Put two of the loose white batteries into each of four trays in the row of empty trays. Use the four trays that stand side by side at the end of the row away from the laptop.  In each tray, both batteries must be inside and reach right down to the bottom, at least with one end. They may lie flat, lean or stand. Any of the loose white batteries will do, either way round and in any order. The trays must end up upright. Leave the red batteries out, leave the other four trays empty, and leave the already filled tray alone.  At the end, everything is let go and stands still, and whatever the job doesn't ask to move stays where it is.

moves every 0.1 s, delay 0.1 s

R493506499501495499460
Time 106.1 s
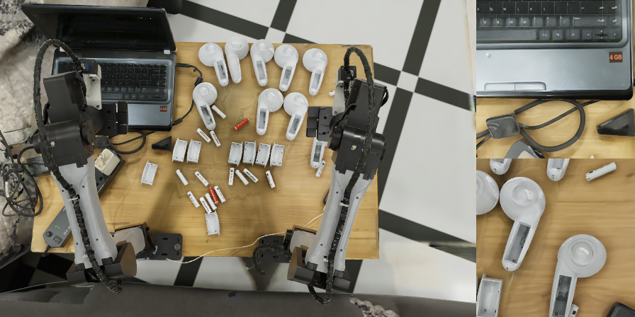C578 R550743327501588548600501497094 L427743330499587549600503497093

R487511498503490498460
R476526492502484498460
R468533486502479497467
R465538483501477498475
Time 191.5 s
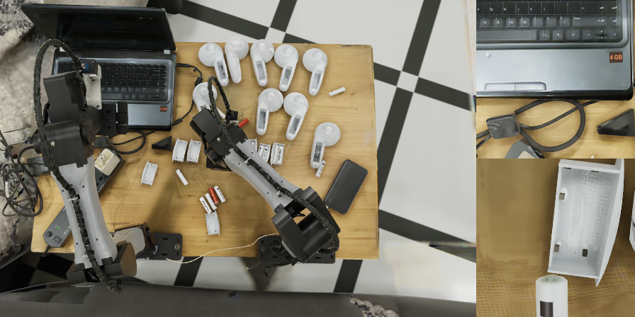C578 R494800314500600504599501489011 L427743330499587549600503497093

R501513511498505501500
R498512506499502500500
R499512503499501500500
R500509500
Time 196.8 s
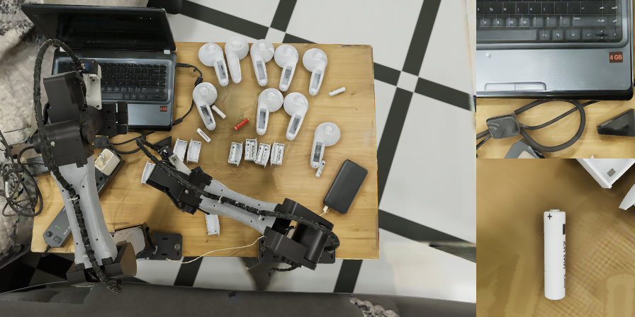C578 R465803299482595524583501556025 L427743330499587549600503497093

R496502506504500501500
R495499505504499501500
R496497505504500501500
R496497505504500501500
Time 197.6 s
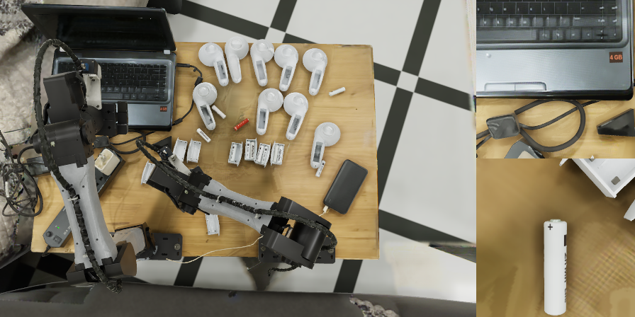C578 R464805300482595525582501557025 L427743330499587549600503497093

R498498502
R499498501
hold
hold
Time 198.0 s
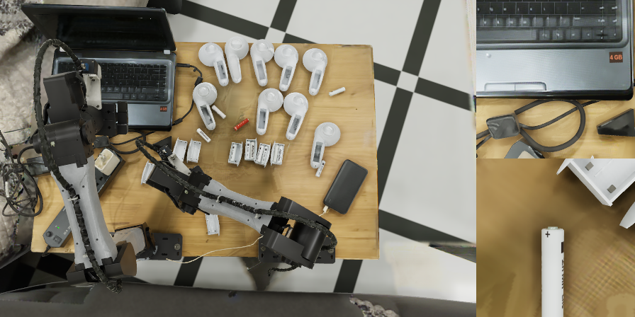C578 R464804300482595527582500557025 L427743330499587549600503497093

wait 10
R497507502
R496514505
R495519506500501500500
R497521504
R500521503
R501518503
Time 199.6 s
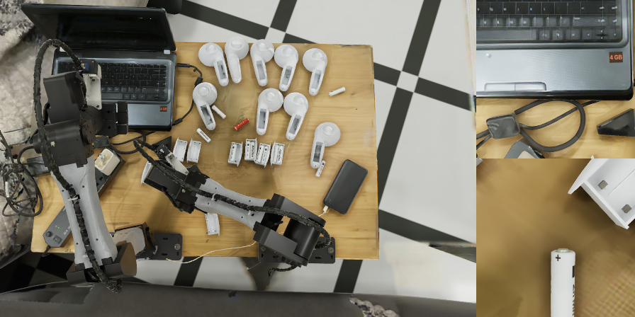C578 R462807302481594527582500557025 L427743330499587549600503497093

R501517503
R501517502
R502516501
R503516501
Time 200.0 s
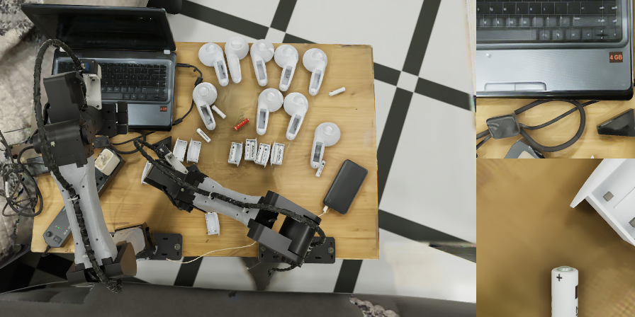C578 R461810303480594528582501557026 L427743330499587549600503497093

R503515502
R504513501
R504511500
R504510499
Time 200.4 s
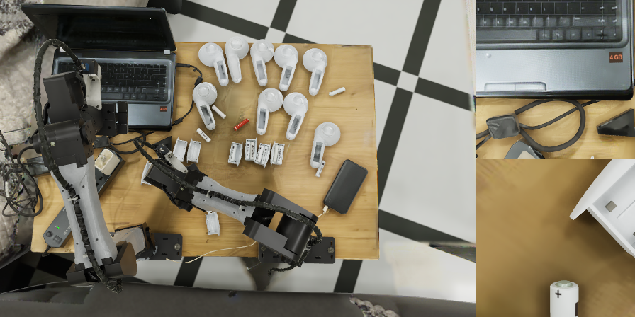C578 R460812304480594528582501557026 L427743330499587549600503497093

R505510498
R505510498
R505510498
R505508498
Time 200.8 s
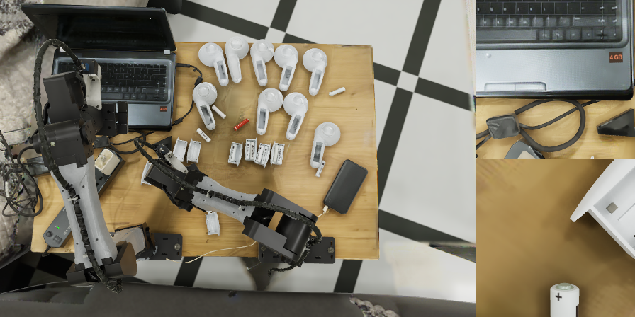C578 R460812304480594528582501557026 L427743330499587549600503497093

R503505499
hold
hold
hold
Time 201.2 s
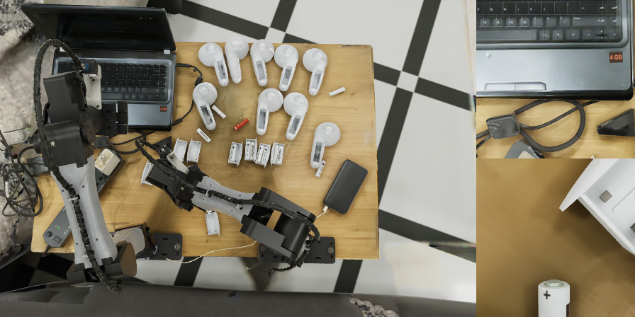C578 R462814303482594527583500556026 L427743330499587549600503497093

hold
hold
R500500499500500500487
R500500499500500500487
R500500499500500500493
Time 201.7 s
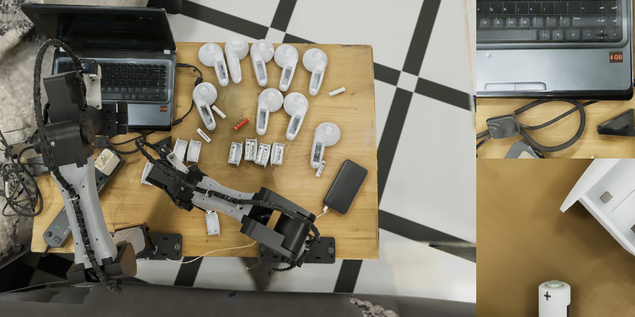C578 R462814303482594527583500556017 L427743330499587549600503497093

hold
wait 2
R500500500500500500494
R500500500500500500494
hold
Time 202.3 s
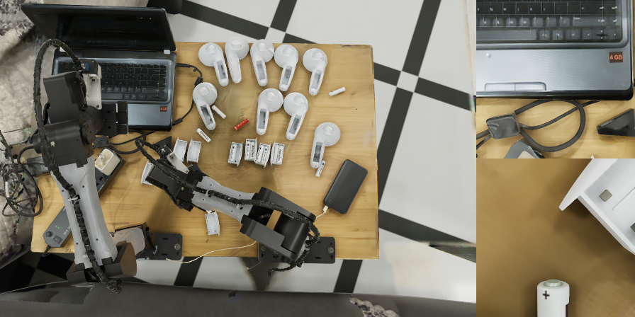C578 R462814303482594527583499556011 L427743330499587549600503497093

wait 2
R500491500
R500483500
R503474498499501500500
R504466497498501499500
R511459498496508501500
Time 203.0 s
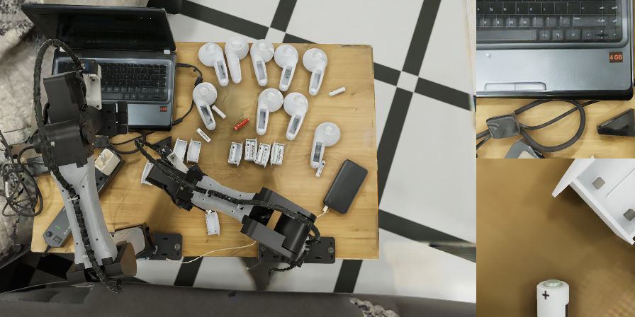C578 R463814303484595526583498556010 L427743330499587549600503497093

R518456499493515501500
R536464503488525499500
R549473506484533497500
R557483508482536496500
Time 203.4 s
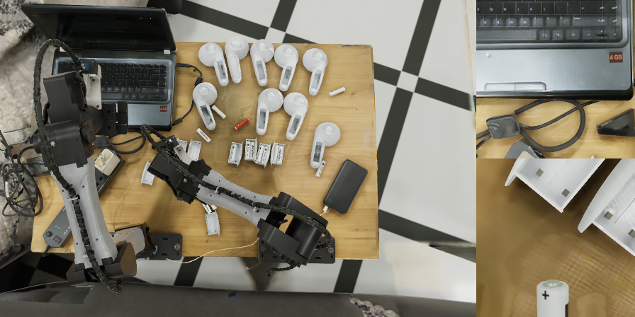C578 R469803305488597522590501543010 L427743330499587549600503497093

R558489507482537496500
R554489508483536498500
R550487511485536499500
R538489513490529501500
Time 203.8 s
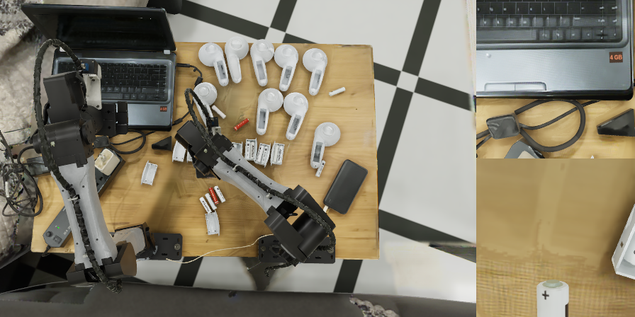C578 R487802311499600507600501505010 L427743330499587549600503497093

R528494514493522501500
R514503510496511501500
R504509508498505501500
R500509505499501500500
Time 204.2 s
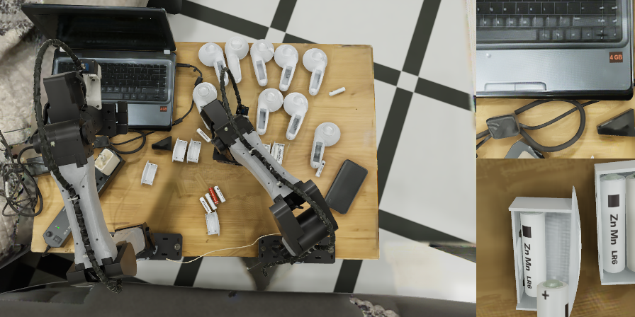C578 R497802316500600501598500482010 L427743330499587549600503497093

R501508502499501500500
R502505499
R502502497
R501500498
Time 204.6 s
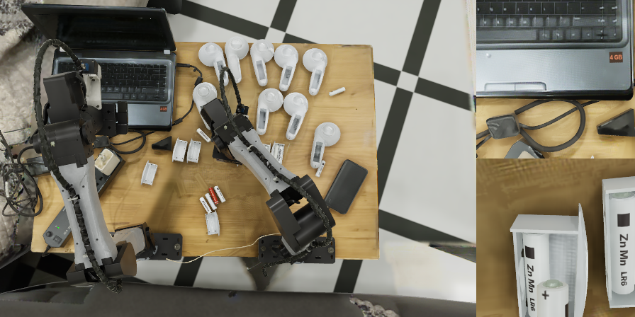C578 R497805318500600501598500481010 L427743330499587549600503497093

R502500498
R502500498
R502500498
R502500498
R502500497
R501500497
R501500498
hold
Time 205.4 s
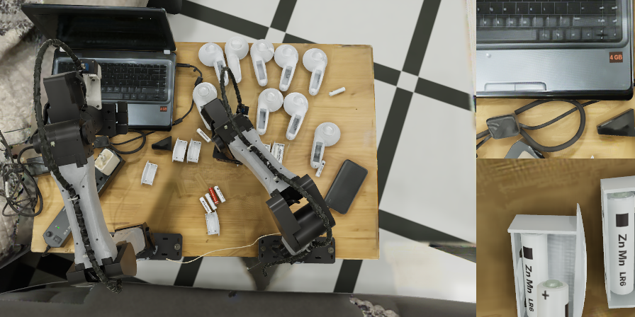C578 R497805317500600501598500481011 L427743330499587549600503497093

hold
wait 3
R500504503
R500507504
R500507504
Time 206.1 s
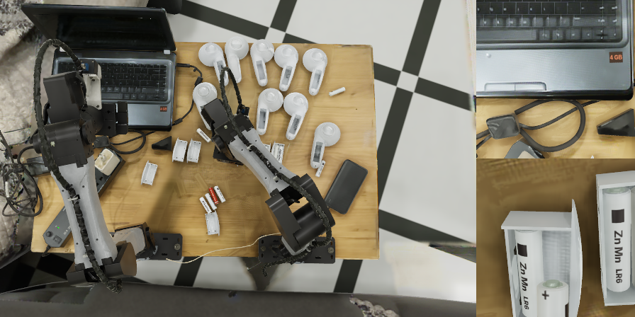C578 R497806317501600499598499481011 L427743330499587549600503497093

R500508505
R500508506
R501509506
R501509507
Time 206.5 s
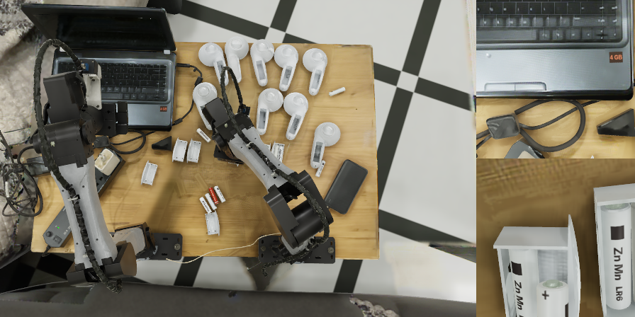C578 R498808318501600499598499480011 L427743330499587549600503497093

R500508506
R499506505
R499504504
R499503502
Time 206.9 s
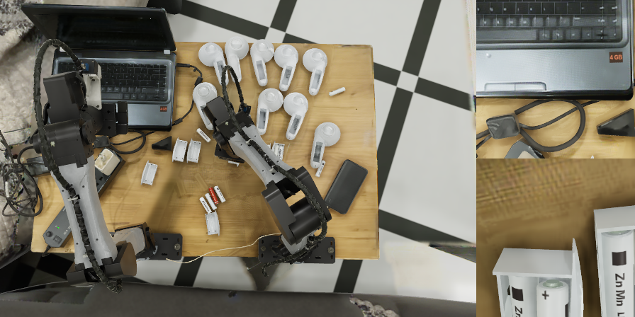C578 R498810319501600499598499480011 L427743330499587549600503497093

R500502502
R500502502
R500502502
R499501501
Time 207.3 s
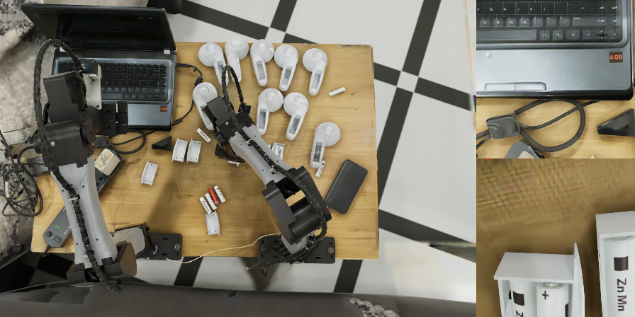C578 R498810320501600499598499480011 L427743330499587549600503497093

hold
hold
hold
hold
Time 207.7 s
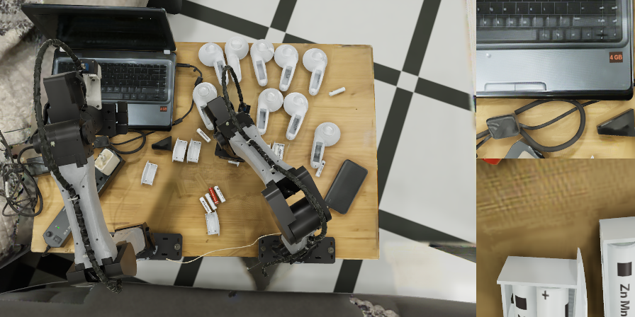C578 R498810320500600500598500481011 L427743330499587549600503497093

hold
R500500500499500500506
R500500500500500500506
R500500500500500500505
hold
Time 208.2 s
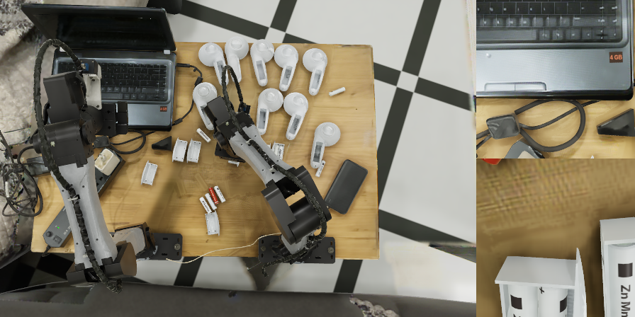C578 R498810320500600500598500481015 L427743330499587549600503497093

hold
hold
R502487497499500499500
R504474493498500499500
R510455490497499498500
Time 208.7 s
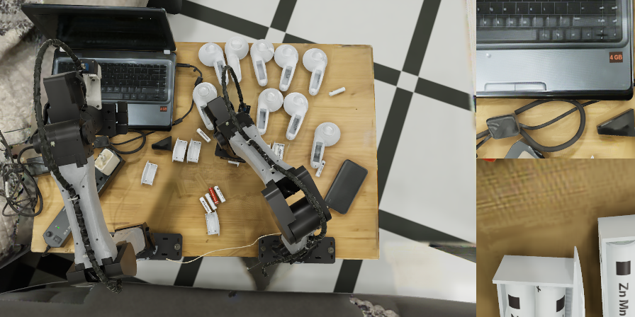C578 R498810320501600499598499481016 L427743330499587549600503497093

R514439490497498499500
R520431492499499500539
R526433491498499499539
R523447495499500499540
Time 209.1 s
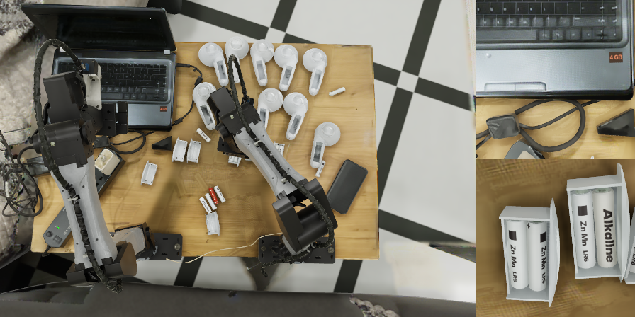C578 R501794320501600498598499481043 L427743330499587549600503497093

R517460500501500500539
R510476499501500500530
R506485497501500500512
R504489497
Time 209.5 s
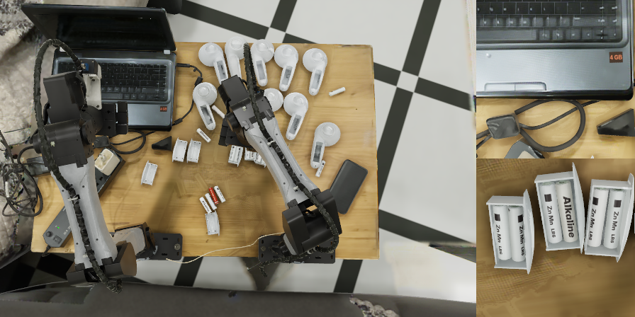C578 R505784320501600498598499480092 L427743330499587549600503497093

R502489498
R502489500
R502489500
R501490501
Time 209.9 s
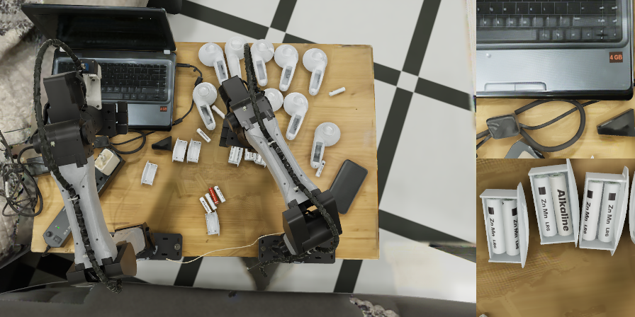C578 R506784320501600497598499481092 L427743330499587549600503497093

R501493501
R501497501
hold
hold
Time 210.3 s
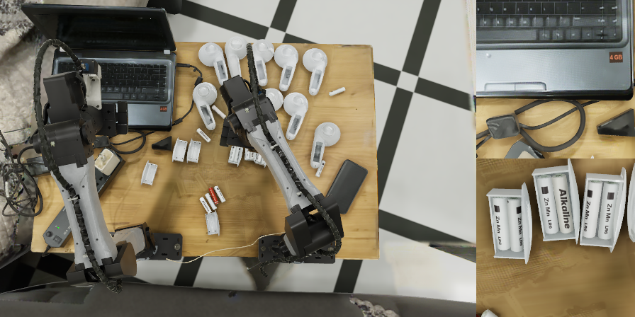C578 R506781320500600499598500481092 L427743330499587549600503497093

hold
hold
hold
hold
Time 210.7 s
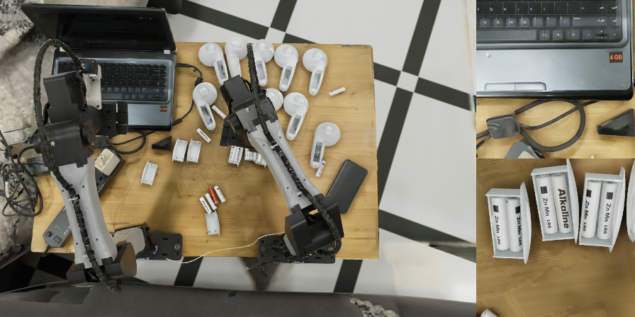C578 R506781320500600499598500481092 L427743330499587549600503497093

hold
hold
hold
hold
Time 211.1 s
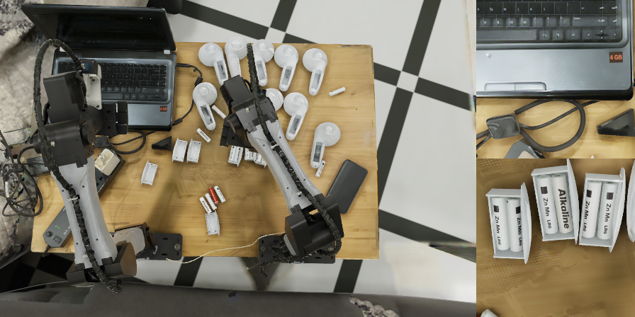C578 R506781320500600499598500481092 L427743330499587549600503497093

hold
hold
hold
hold
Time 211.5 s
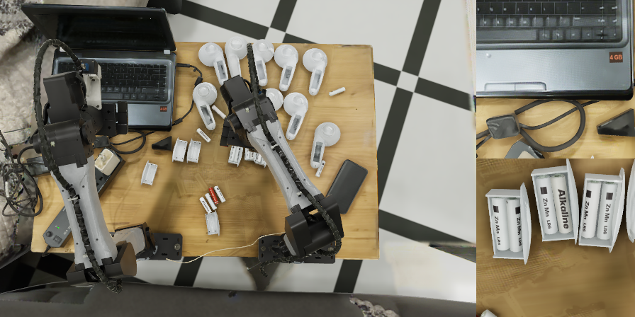C578 R506781320500600499598500481092 L427743330499587549600503497093

done
